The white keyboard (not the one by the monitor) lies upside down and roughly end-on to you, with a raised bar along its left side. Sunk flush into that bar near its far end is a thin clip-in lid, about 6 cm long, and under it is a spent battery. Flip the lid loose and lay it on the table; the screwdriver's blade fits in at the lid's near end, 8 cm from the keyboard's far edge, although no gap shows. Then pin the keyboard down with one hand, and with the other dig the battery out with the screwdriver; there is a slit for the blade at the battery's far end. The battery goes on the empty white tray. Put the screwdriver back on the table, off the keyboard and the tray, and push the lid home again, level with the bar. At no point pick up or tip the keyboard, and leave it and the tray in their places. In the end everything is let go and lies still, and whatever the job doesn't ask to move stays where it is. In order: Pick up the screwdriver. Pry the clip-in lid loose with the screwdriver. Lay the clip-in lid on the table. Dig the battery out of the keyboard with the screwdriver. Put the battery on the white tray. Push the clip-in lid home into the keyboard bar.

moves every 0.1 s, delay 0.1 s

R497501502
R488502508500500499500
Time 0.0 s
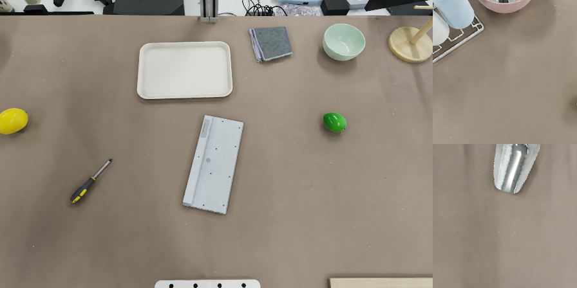C570 R704651311499600502600501500087 L299638323498599515600501508088

R474505516499500497500
R455509526499500495500
R434514534500500494500
R413519539501500493500
R391524541502500494500
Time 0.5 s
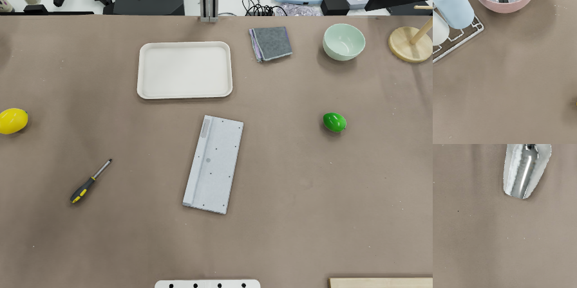C570 R694653316503600501600497500087 L299638323498599515600501508088

R371529539503500495500
R395523528503500496500
R382526522504501498500
R370529513504501500500
R394523508504501501500
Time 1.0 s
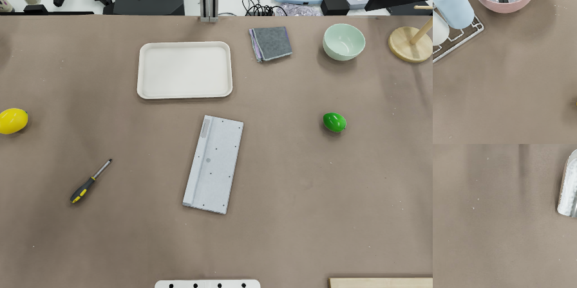C570 R665660326508600503600492500087 L299638323498599515600501508088

R378526501504501502500
R367526491504502504500
R392521490503501504500
R382521482503502506500
R379520474503503508500
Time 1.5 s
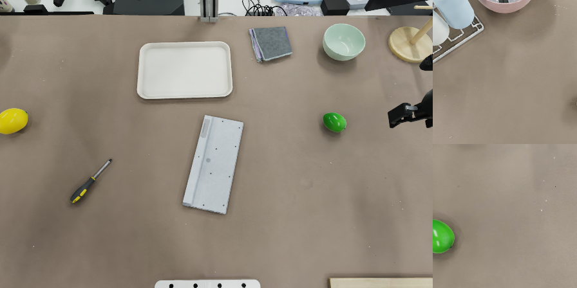C570 R626668326506600507600494498087 L299638323498599515600501508088

R375519467503503509500
R402514472502503507500
R410511470501503507500
R425508472501503507500
R440506476501502506500
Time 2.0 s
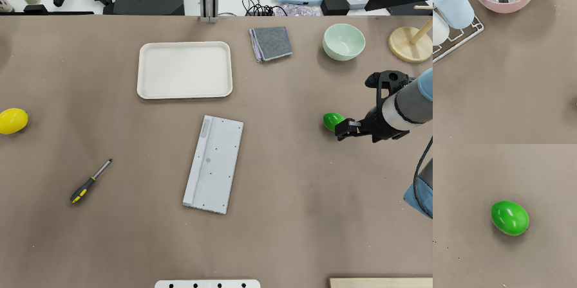C570 R594673318499600510600501494087 L299638323498599515600501508088

R458504483500501504500
R474502489
R486501494
R493500497
R496500498
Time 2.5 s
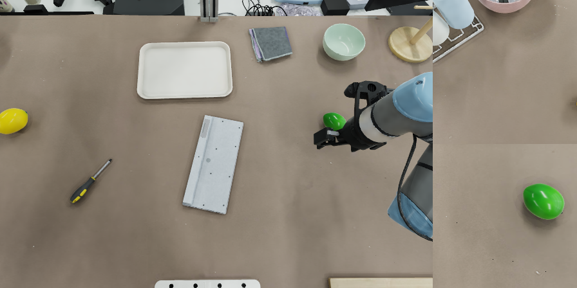C570 R582675314495599510600505493087 L299638323498599515600501508087

R498500499
hold
hold
R488505503500501502500
R452518509500503506500
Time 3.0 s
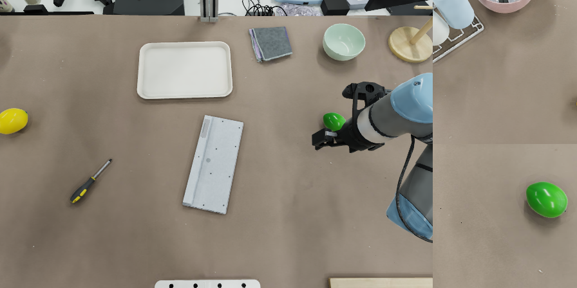C570 R581675313495599510600506493087 L299638323498599515600501508088

R403534514499505511500
R352546514498508516500
R370539511498507514500
R402528506498505511500
R388526499497506512500
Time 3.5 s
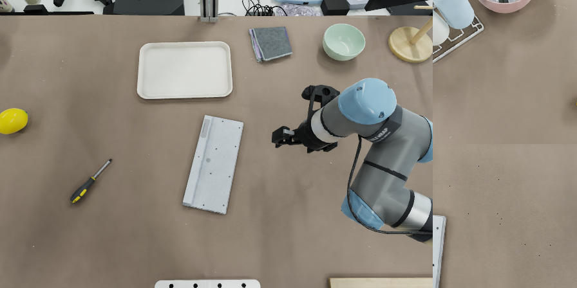C570 R553684317485598509598516488087 L299638323498599515600501508088

R377524493495506513500
R396519493496505511500
R408515492496505510500
R440509494497503506500
R463506496498502504500
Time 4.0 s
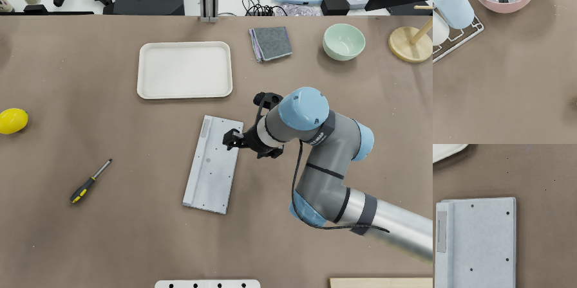C570 R522690315474596507595527482087 L299638323498599515600501508088

R480503498
R491502499
R496502500
hold
hold
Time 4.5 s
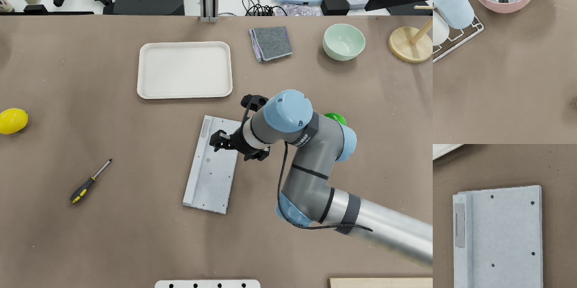C570 R515691314471596506594529480087 L299638323498599515600501508088

hold
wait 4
L502503500
L506510501500503503500
L514521501500506506500
L523534502500510509500
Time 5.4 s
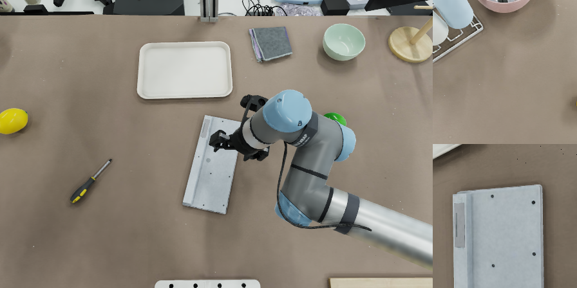C570 R514691314471596506594529480087 L299638323498599515600501508088

L535546502500514512500
L547557502501518514500
L560566500503522515500
L574572497506525514500
L587576491509527512500
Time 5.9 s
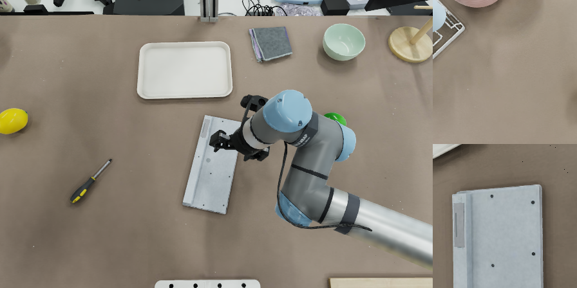C570 R514691314471596506594529480087 L310653324487598516599514493087

L601576484512529509500
L582558485510523505500
L591554477511523502500
L600551468512523497500
L613550455513524493500
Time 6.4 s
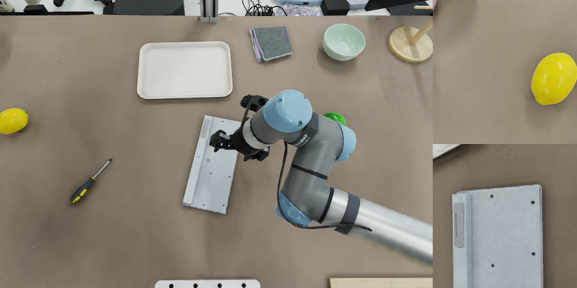C570 R514691314471596506594529480087 L336674320484594530592525469087

L592538461510519493500
L597533451510518489500
L599526442510517486500
L605521431510516482500
L583514443507512485500
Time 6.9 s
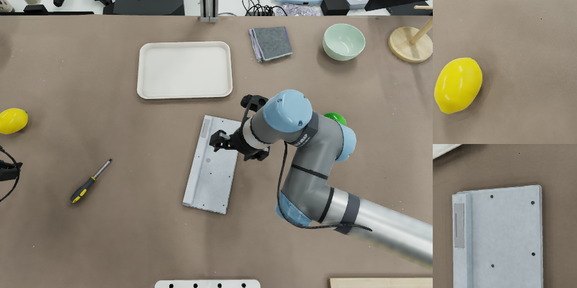C570 R515691314471596506594529480087 L367686307499591543585523453087

L580509439506510482500
L574503437504509481500
L570499435503507480500
L563496437502506481500
L552494446501504483500
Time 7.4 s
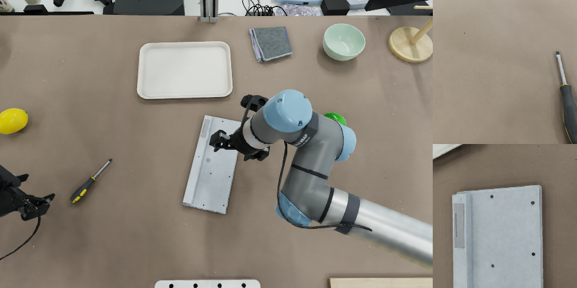C570 R515691314471596506594529480087 L391690288521586547582510444087

L538494459500503487500
L524495473500502492500
L514496485500501495500
L507498492
L503498496
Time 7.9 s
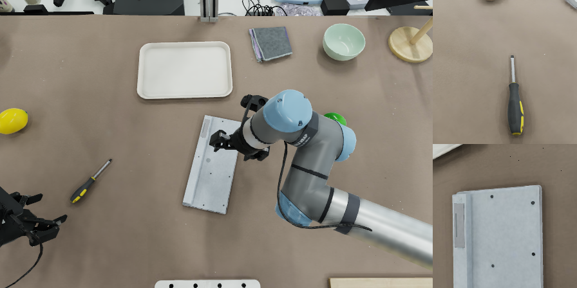C570 R515691314471596506594529480087 L402688277533582547581501442087

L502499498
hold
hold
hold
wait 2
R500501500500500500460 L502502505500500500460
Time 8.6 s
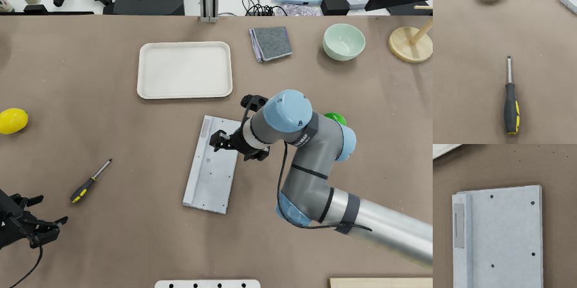C570 R515691314471596506594529480087 L403688276534582547581500442087

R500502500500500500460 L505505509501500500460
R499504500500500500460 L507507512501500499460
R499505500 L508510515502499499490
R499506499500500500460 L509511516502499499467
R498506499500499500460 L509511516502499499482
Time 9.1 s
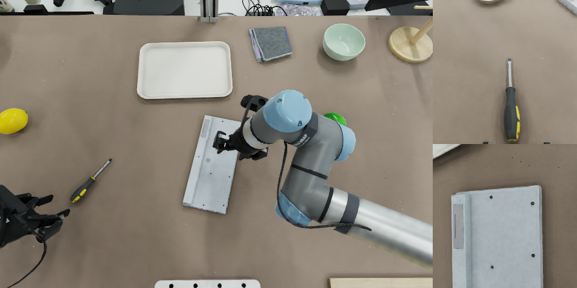C570 R515692315471596506594529480056 L404689278534581547581500442054

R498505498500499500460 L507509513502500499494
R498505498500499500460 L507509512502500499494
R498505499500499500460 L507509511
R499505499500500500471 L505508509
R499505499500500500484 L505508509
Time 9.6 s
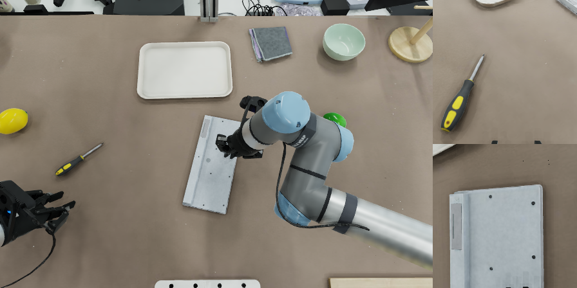C570 R514693315471596506594529481012 L407692282535580549582500442042

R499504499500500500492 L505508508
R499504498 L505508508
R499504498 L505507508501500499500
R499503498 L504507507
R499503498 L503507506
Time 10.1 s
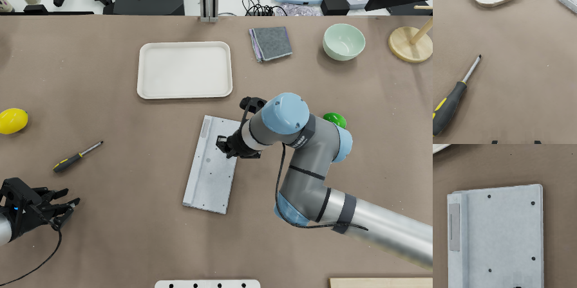C570 R514694315471596506594529481000 L408694284535579550582500442042

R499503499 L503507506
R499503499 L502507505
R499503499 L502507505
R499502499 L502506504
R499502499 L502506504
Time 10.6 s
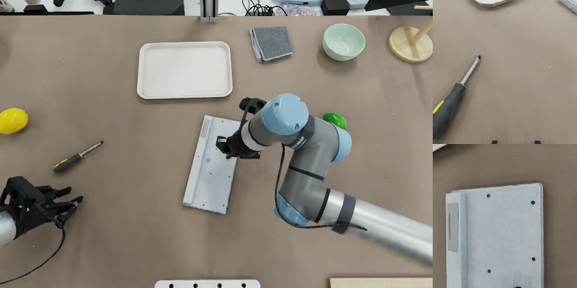C570 R514695315471596506594529481000 L409696286536579550582500442042

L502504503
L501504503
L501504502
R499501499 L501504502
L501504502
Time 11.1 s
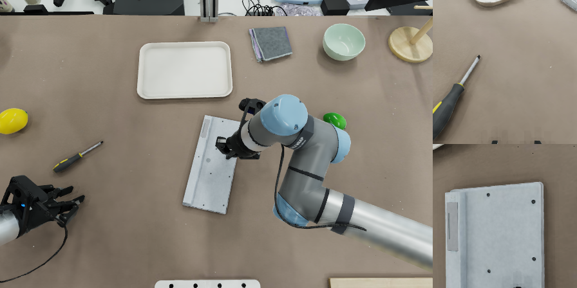C570 R514696315471596506594529481000 L410697286536579550582500442042

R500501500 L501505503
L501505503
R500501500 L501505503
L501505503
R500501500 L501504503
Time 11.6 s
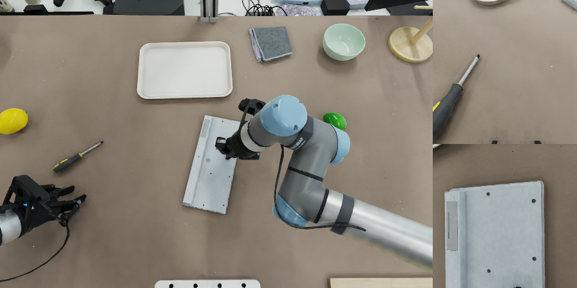C570 R514696314471596506594529481000 L410698287536579550582500442042

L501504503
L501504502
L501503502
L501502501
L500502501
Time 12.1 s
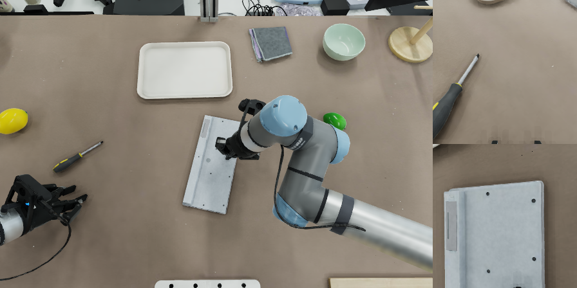C570 R514696314471596506594529481000 L410699287536579550582500442042

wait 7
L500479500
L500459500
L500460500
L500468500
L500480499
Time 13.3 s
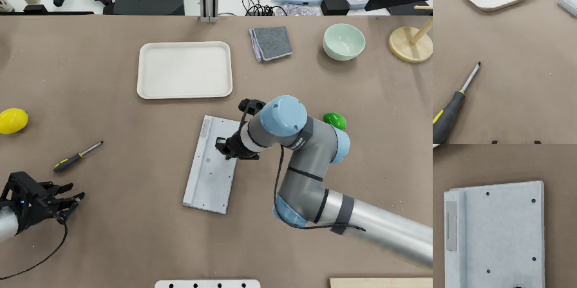C570 R514696314471596506594529481000 L411693288536579550582500442042

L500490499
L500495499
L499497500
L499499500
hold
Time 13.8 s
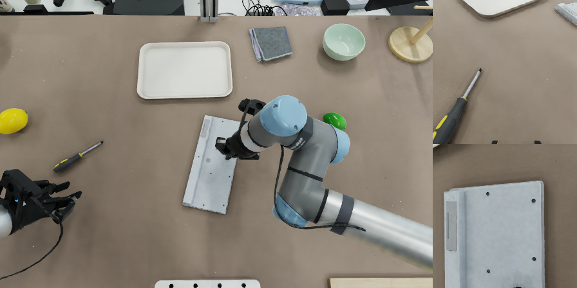C570 R514696314471596506594529481000 L411689288536579550582500442042

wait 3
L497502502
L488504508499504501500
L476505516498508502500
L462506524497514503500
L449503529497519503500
